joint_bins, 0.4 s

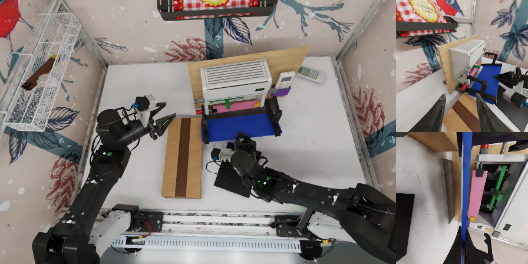R joints 56 83 31 22 47 -70, 298 -85 125, 94 9 -34, 34 6 94, 4. L joints -4 64 38 13 45 9, 330 160 253, 63 -75 -17, -76 -64 0, 51. Camera 0 5 853, 39 8 -92, 3 -100 -8

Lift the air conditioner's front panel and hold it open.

121 135 132 135 122 123 0 128 128 128 128 128 128 141
